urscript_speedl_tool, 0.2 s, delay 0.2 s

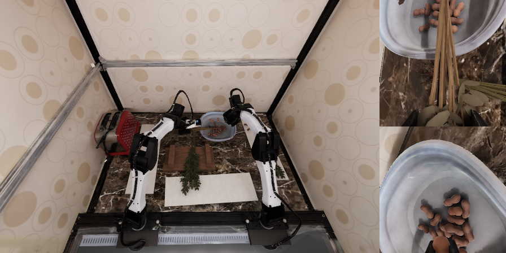R 256 791 706, -12 89 45, 58 43 -69, 12. L 2 779 626, 49 79 37, 8 38 -92, 50. Camera 896, 0 77 64, 100 0 0

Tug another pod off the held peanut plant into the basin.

speedl(in_tool([-0.037, 0.024, 0.088, 0.08, -0.24, -0.72]), a=5) # right
rq_move(227) # right
speedl(in_tool([-0.007, 0.004, -0.002, -0.01, -0.01, -0.01]), a=5) # left
rq_move(222) # left
